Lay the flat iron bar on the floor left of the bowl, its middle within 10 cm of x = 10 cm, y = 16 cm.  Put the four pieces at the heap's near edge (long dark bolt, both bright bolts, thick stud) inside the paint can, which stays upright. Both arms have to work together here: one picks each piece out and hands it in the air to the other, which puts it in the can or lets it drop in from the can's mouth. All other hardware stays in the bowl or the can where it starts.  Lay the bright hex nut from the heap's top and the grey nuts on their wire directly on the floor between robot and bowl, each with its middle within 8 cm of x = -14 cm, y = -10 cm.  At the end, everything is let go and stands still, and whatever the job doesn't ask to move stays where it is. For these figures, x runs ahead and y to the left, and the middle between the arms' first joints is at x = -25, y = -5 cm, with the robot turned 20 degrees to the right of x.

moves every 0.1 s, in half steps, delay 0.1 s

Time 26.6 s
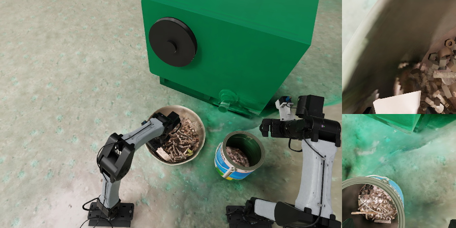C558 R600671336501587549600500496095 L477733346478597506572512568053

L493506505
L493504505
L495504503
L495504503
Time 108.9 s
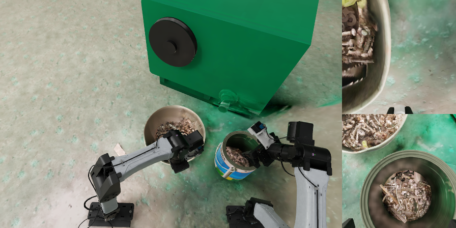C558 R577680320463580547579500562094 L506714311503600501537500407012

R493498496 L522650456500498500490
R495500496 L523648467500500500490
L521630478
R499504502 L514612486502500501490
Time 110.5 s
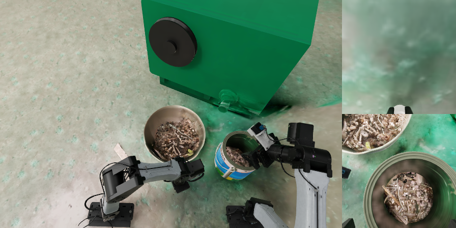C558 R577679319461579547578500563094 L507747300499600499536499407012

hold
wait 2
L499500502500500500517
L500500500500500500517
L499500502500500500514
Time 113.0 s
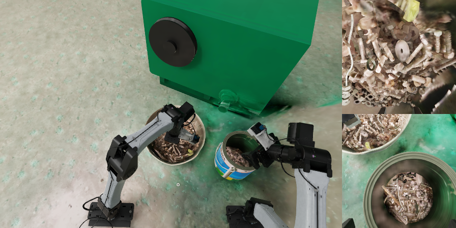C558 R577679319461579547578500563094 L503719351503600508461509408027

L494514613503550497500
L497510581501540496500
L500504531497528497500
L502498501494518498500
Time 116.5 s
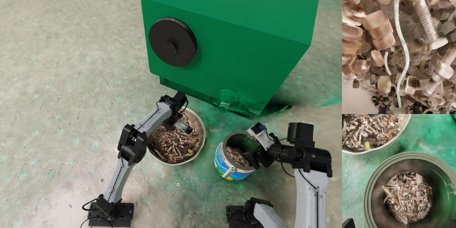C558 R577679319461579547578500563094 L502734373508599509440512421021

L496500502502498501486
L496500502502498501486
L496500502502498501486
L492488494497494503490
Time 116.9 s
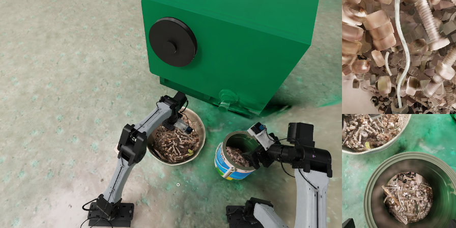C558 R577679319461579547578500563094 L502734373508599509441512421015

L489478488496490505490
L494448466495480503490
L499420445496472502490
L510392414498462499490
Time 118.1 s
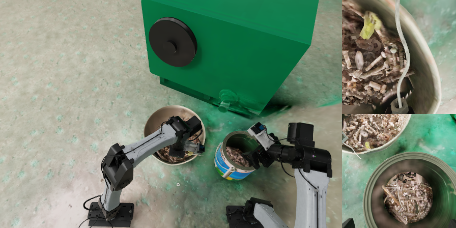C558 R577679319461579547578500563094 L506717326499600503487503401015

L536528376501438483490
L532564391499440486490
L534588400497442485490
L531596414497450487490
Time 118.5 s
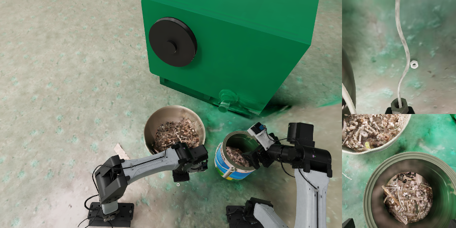C558 R577679319461579547578500563094 L507726304497600502512502401015

L530594424497458487490
L531574453499470486490
L527566473499480489490
L522546490499488492490
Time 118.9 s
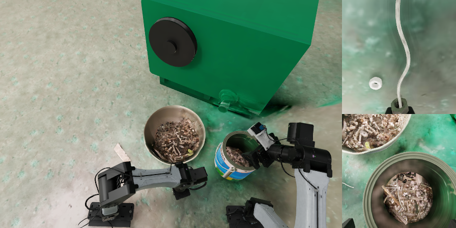C558 R577679319461579547578500563094 L507742292497600500530501405015

L519528495501494493490
L518510494500498494490
L515502494
L511502493
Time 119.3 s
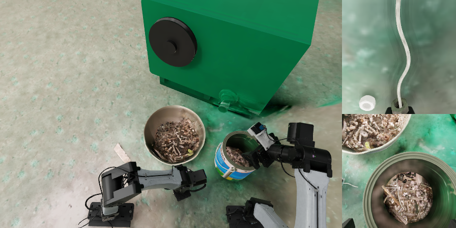C558 R577679319461579547578500563094 L508747292499600500535501406015

L509500492
L509500492
L509498492
L508498494
L508498496
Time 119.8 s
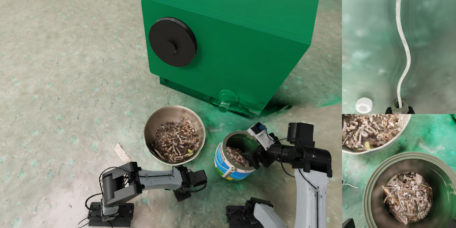C558 R577679319461579547578500563094 L508747291499600500534500406015

L507496501
L507496501
L506496502
L504498501
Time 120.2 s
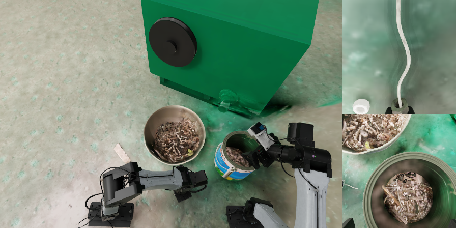C558 R577679319461579547578500563094 L509747291499600499534500406015

hold
hold
hold
L500500500500502500522
L500500500501502498522
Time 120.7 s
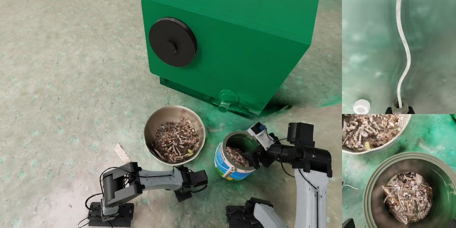C558 R577679319461579547578500563094 L509747291500600500534500406016

L500500500501500498518
hold
hold
L494500500
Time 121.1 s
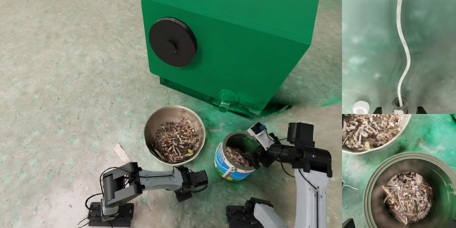C558 R577679319461579547578500563094 L510747291500600500534500406035

L484488497498500506500
L474476494497500510500
L470440493498500512507
L471404494498500509507
L483364496500500500523
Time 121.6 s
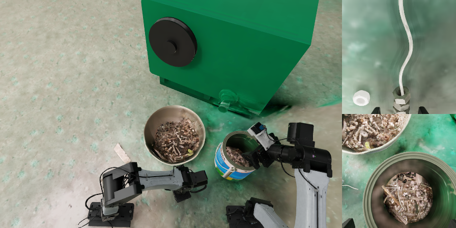C558 R577679319461579547578500563094 L507744291496600498534500406040

L484342497502500494520
L481366495501500496519
L477400494500500500509
L472446492499500507505
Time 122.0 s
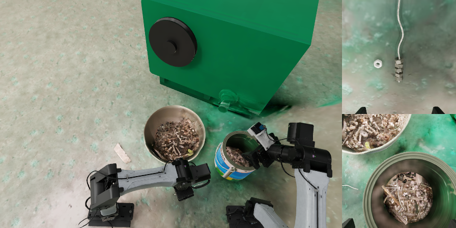C558 R577679319461579547578500563094 L509723291503600500534499406067

L475474495499500507500
L480486496
L487486497
L491486498
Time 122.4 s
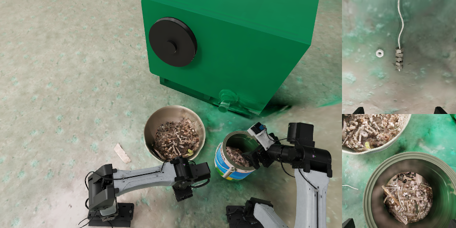C558 R577679319461579547578500563094 L507720290500600500534500406069

L491486498
L494488500
L497488500
L500494500
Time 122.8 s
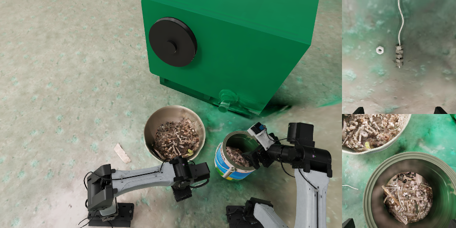C558 R577679319461579547578500563094 L506719290500600500534500406069

hold
hold
hold
hold
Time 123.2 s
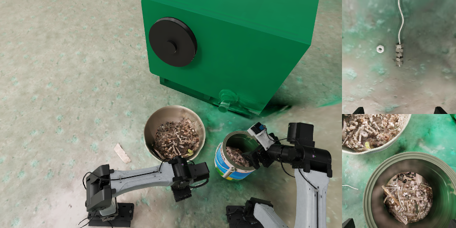C558 R577679319461579547578500563094 L506718290500600500534500406069

hold
hold
hold
hold
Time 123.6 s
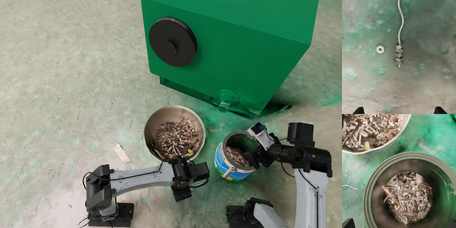C558 R577679319461579547578500563094 L506718290500600500534500406069

hold
hold
hold
hold
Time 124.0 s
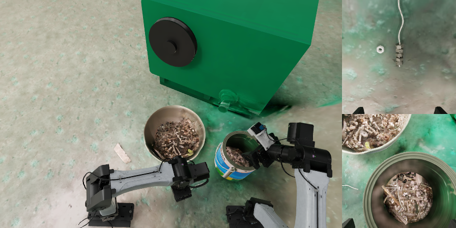C558 R577679319461579547578500563094 L506718290500600500534500406069

hold
hold
hold
hold
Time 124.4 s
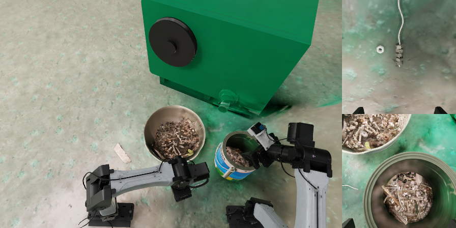C558 R577679319461579547578500563094 L506718290500600500534500406069

done
